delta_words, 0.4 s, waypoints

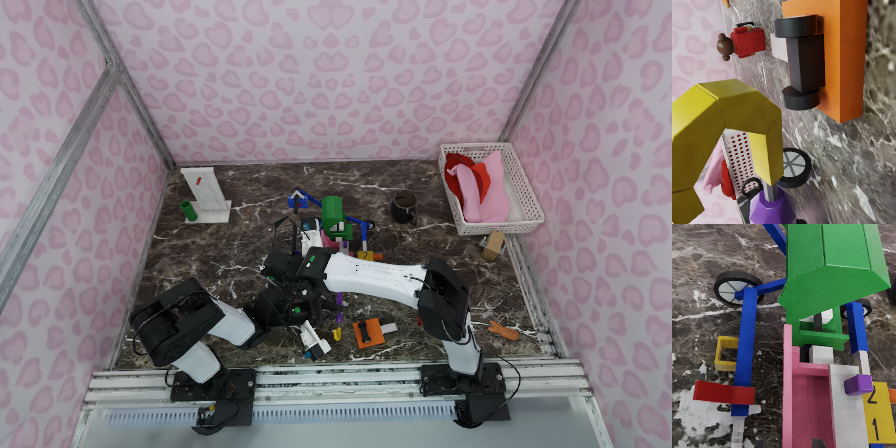R -34 814 455, 14 63 77, 97 -23 1, 21. L 0 912 340, 91 36 21, -36 93 -1, 15. Camera 986, 0 83 55, 100 0 0

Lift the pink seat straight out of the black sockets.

R down 1 tipaway 0 close 21 L tipaway 0 close 15
